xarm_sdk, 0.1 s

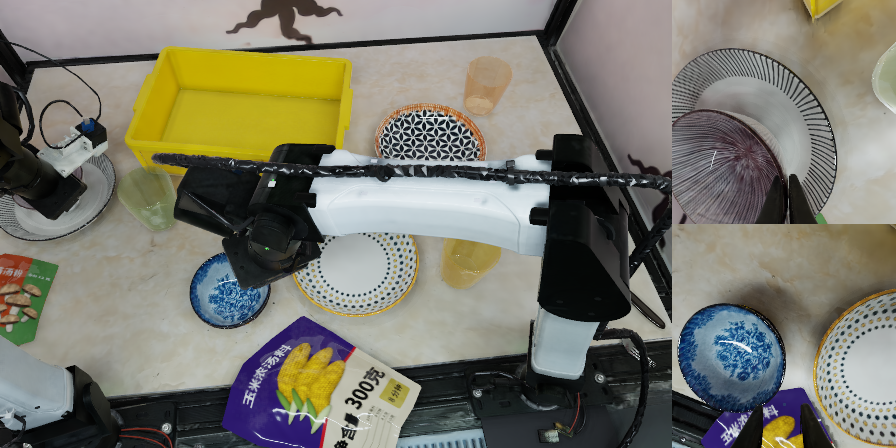R 175 58 127, 23 17 -96, 37 -93 -7, 26. L 355 374 80, 35 2 -94, -64 -73 -25, 3. Camera -117 -1 715, 50 -6 -86, -11 -99 0
right.set_servo_cartesian([174.9, 58.3, 126.9, -175.5, -15.8, 20.3])
right.set_gripper_position(239)
left.set_servo_cartesian([355.0, 374.0, 79.7, -164.8, -13.7, -45.1])
left.set_gripper_position(32)

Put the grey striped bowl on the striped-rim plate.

right.set_servo_cartesian([179.6, 60.6, 134.2, -175.2, -17.8, 19.4])
right.set_gripper_position(243)
left.set_servo_cartesian([362.5, 382.1, 70.8, -162.1, -13.3, -44.0])
left.set_gripper_position(0)
